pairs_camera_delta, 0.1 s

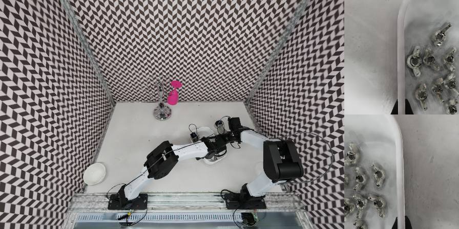R 296 169 934, -35 29 89, 89 -21 42, 4. L 163 221 887, -7 16 98, 88 -45 14, 4. Camera 885, -1 -63 -78

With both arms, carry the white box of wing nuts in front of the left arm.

R: position x=-1 y=-37 z=-43 rotation rx=+1.2 ry=+0.0 rz=+1.0 grip=-4 | L: position x=-2 y=-37 z=-40 rotation rx=+1.4 ry=+0.1 rz=-0.5 grip=-4
